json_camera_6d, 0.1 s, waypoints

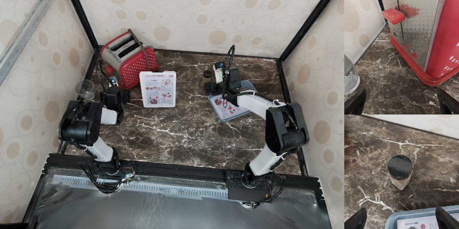R 211 -156 969, -21 -34 92, 96 -24 13, 93. L -293 -120 991, -28 -56 78, 96 -11 26, 93. Camera 897, 1 -46 -89
{"right": {"position": [0.211, -0.156, 0.969], "rotation": [-0.174, -0.911, -0.374, 0.962, -0.238, 0.133], "gripper": 0.093}, "left": {"position": [-0.293, -0.120, 0.991], "rotation": [0.060, -0.820, -0.569, 0.958, -0.112, 0.263], "gripper": 0.093}}

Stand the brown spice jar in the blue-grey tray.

{"right": {"position": [0.211, -0.157, 0.970], "rotation": [-0.175, -0.909, -0.379, 0.962, -0.240, 0.129], "gripper": 0.093}, "left": {"position": [-0.293, -0.120, 0.991], "rotation": [0.060, -0.820, -0.569, 0.958, -0.112, 0.263], "gripper": 0.093}}
